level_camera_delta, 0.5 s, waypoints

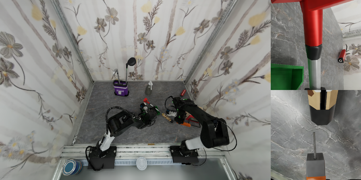R 378 810 317, 21 97 -15, 58 0 82, 17. L 179 813 449, 45 34 82, 47 -87 10, 10. Camera 897, 1 78 63, 100 -1 0

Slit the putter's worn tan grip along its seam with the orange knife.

R479488522513498512483 L502501498500500500490
